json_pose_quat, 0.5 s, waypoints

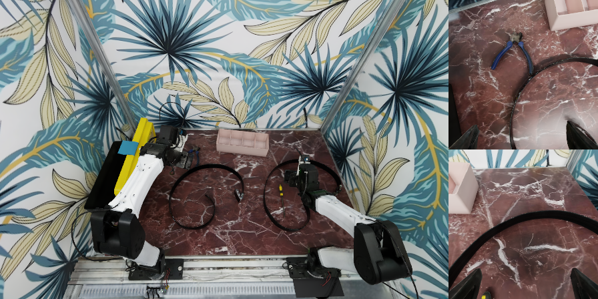R 367 -303 107, 79 -20 -58, -17 -98 9, 93. L 386 231 197, 51 -13 -85, -29 -95 -4, 89. Camera -103 68 891, 61 -3 -79, -1 -100 2
{"right": {"position": [0.367, -0.303, 0.107], "rotation": [0.081, 0.888, -0.058, 0.449], "gripper": 0.093}, "left": {"position": [0.386, 0.231, 0.197], "rotation": [0.023, 0.950, -0.148, 0.274], "gripper": 0.089}}

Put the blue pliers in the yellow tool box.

{"right": {"position": [0.342, -0.276, 0.106], "rotation": [0.048, 0.945, -0.045, 0.319], "gripper": 0.085}, "left": {"position": [0.459, 0.224, 0.140], "rotation": [0.032, 0.961, -0.180, 0.209], "gripper": 0.090}}
